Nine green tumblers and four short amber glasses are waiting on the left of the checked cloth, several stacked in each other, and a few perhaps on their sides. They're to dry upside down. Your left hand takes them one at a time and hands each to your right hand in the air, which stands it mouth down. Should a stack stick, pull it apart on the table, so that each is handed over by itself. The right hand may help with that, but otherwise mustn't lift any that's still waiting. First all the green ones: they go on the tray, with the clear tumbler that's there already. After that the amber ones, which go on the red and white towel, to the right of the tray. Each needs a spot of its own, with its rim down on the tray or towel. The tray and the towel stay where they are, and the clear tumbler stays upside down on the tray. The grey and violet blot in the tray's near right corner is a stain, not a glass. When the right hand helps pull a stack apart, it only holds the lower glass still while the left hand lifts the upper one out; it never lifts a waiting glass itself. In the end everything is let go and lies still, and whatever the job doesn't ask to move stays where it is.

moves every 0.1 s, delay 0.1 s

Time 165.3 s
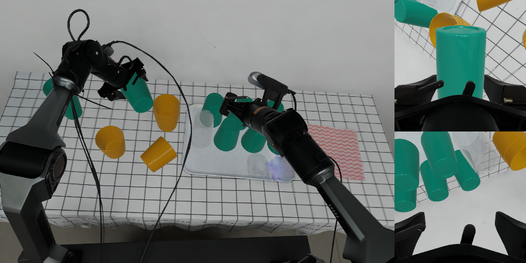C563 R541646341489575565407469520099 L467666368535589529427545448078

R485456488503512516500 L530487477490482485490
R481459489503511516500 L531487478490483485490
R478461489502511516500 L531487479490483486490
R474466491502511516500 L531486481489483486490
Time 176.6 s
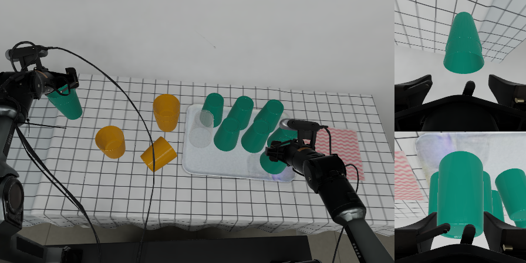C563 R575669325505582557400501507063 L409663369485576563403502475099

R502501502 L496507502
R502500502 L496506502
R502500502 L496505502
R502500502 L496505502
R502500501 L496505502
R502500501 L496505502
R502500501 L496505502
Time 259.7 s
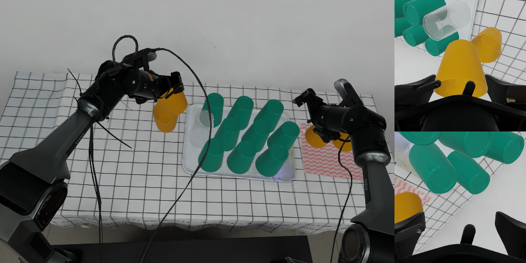C563 R589660348492582557434453559099 L491656360540580544412548494083

R469495490501498513500 L505497492493497486490
R467494490501498514500 L505495491493497485490
R464492490502498516500 L506495489492497484490
R469494491501498514500 L505496491493498486490
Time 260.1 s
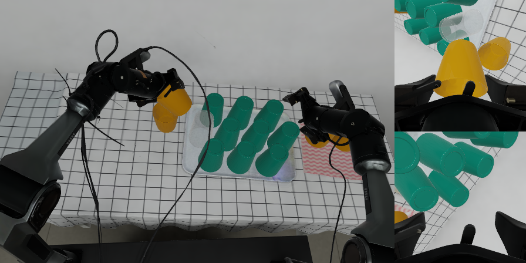C563 R577656345479577560442440555099 L493653357552575541422561486083

R467492491501498515500 L506495490493498485490
R464490490502497516500 L506494488492498483490
R469493491501498513500 L505496490493498486490
R468492491501497514500 L506494489493498485490
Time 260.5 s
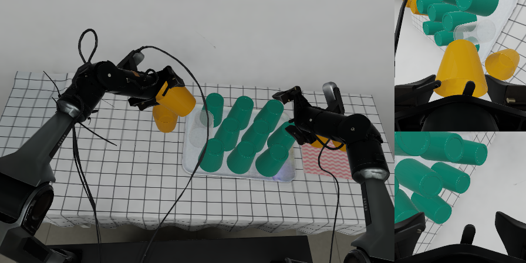C563 R566651343465570563452429551099 L494650355563568538434572478083

R465490491501498516500 L507493488492497483490
R471492492501498514500 L506495490493498486490
R469490492502498515500 L506494490492498484490
R466488493502498516500 L507493489492498482490
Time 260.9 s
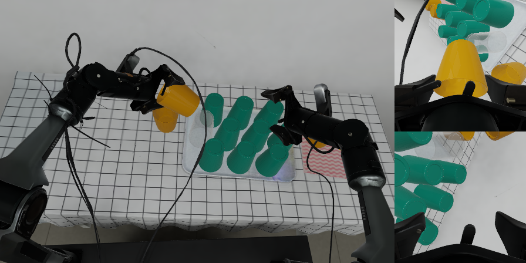C563 R556647341453561564462421548099 L495647352571560536447580471083

R473491495502498513500 L506495490493498485490
R472490496502499514500 L508493490492498484490
R468488495502499516500 L508492489491498482490
R475491497501499513500 L507494490493499486490
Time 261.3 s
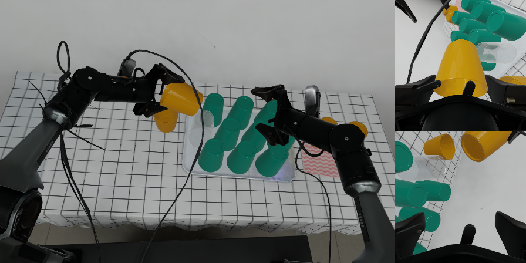C563 R545642339442550564475414544099 L497644350580549535463585463083

R473490497501499514500 L508494490493498484490
R472491497500499514500 L509493489492498484490
R474493498500499513500 L508494490492498485490
R477496499499500512500 L508494491493499486490
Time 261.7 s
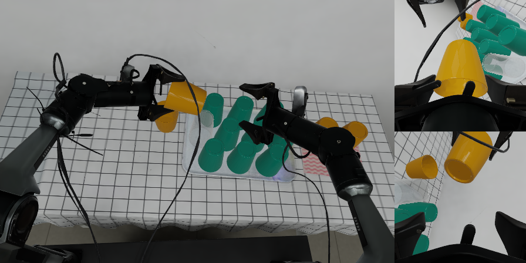C563 R535637338433539563487410542099 L499641348585539535478587456083

R480499500499500510500 L507495491494499487490
R482502501498501509500 L507497491494500488490
R485504502498501507500 L507497491495500490490
R492507503497501504500 L505498493496501493490
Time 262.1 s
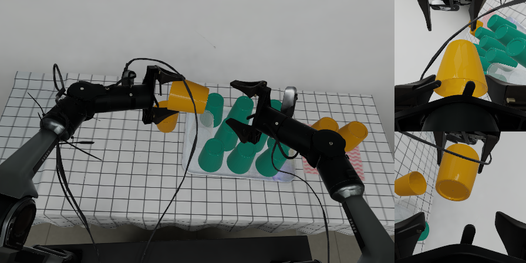C563 R529634338429530564497409541099 L500639346588531536490586451083

R494510504497501502500 L504499493497501495490
R493512504497501501500 L504500494497501495490
R492512504 L505500493497501495490
R492512505497501500500 L505500493497501494490
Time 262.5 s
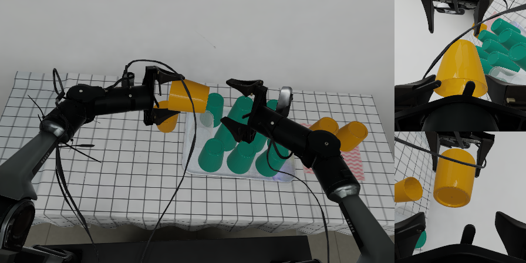C563 R527633338428528564499408540099 L500639346589528536493586449083

R492513505497501500500 L506500493497501494490
R493512505497501499500 L506500493497502495490
R496511504 L506501493497502496490
R498510504 L505501493498502497490
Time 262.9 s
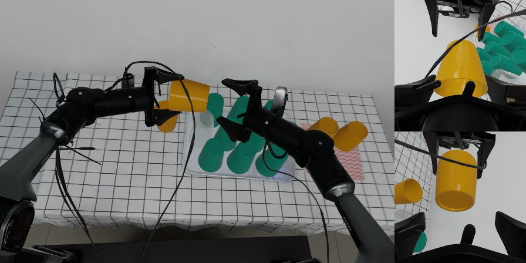C563 R524634339429529564500409541099 L501638345589525537497585448083

R499509504 L505502493498503498490
R500509504 L505501494498503498490
R500509504 L505501494498503498490
R500509504 L505501494498502498490
R500509504 L504501494498502498490
R500509504 L504502495498502498490
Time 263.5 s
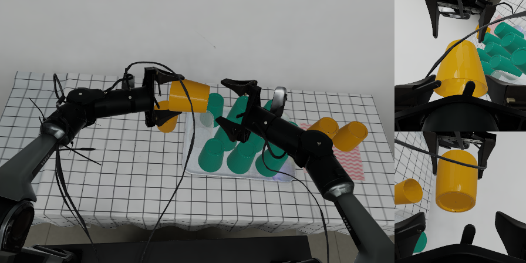C563 R524635339429529564500409541099 L501638345590525537498585448083

R500507503 L504502495498502498490
R500504501 L504502495498502498490
R500502500 L504502495498502498490
L504502495498502498490
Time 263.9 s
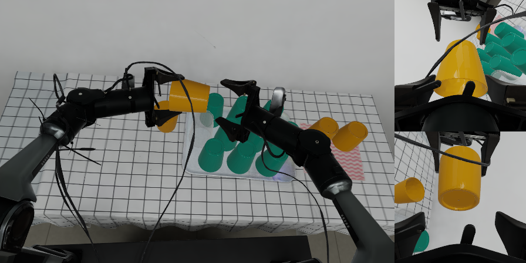C563 R524636340429530564500409542099 L501638345590525537498585448083

L504502495
L503501496
L502501498
L501501499
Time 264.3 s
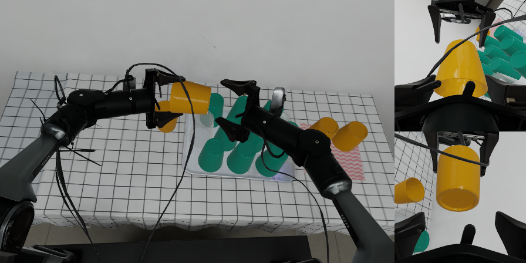C563 R524636339429530564500409543099 L501638344590524535498585447083

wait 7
R489503502499500501500
R477505504498500502500
R471504505498501503500
R471499507499501503500
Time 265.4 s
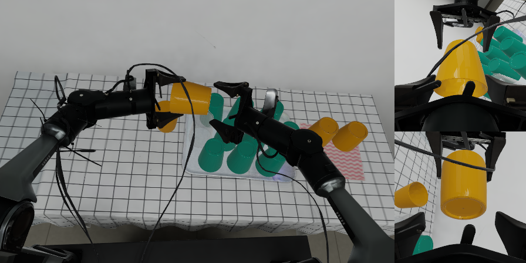C563 R518640339429532562500411546099 L502638344591524535498584447083

R478494507501501502495
R484493505502501502495
R491492504502501502460
R496492503502501501460
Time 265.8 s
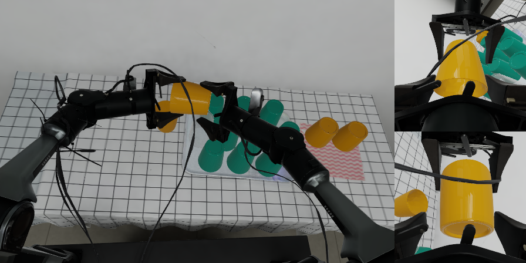C563 R512640341429532563501411546088 L502638344591524535498584446083

R498494502502500501460
R498497500501499500460 L500498501
R498497500501499500460 L500498501
R498496500501499500460 L500498501
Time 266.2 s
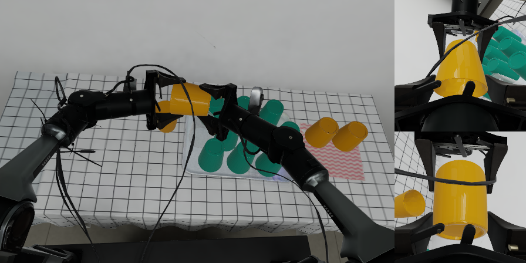C563 R512639342430531564502411546071 L502639343591524535498584446083

R498496500 L500498501
R498496500 L500498501
R498496500 L500498501500500500518
R498497500 L500498501500500500518
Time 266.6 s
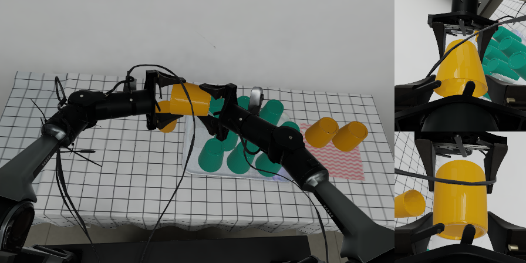C563 R512639342430531564502411546071 L502639343591524535498584446085

R498497500 L500499501500500500515
R499494500
R499493500
R499493500
R499493500
R511492498 L488502501
R522491497 L477503503
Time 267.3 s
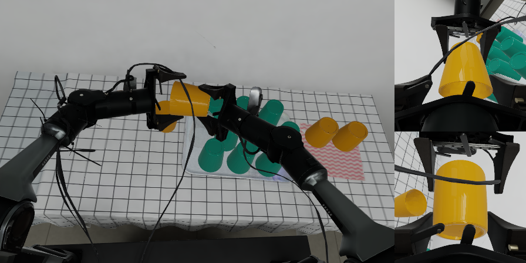C563 R512640342429532563501411546071 L502638343591523534498585447099

R535493495503499496490 L475505504502500506500
R543496493504499491490 L476508506504499511500
R541499492503499489490 L481509505505499514500
R541500491502499489490 L484508505505499515500
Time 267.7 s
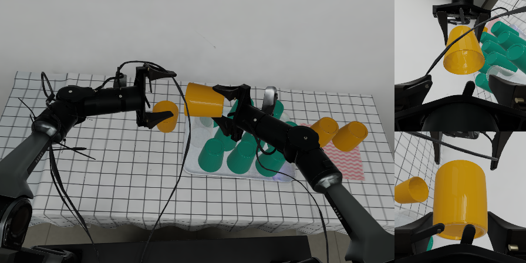C563 R522640342431535564495411545071 L495639345590527535494585448099

R542502491501500488490 L484509507505499516500
R544504491501500487490 L483511509506498517500
R531502493501500491490 L486508509505497513500
R531502493500500491490 L487510510505497513500
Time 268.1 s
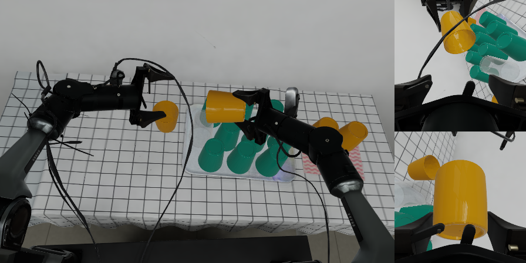C563 R537643340438546563481413545071 L492642346585540534479585453099

R535502493499501489490 L486511512505497514500
R542503493499501487490 L485513513506497516500
R530497495501501491490 L487511511505497513500
R531496495502501491490 L489513511504498513500
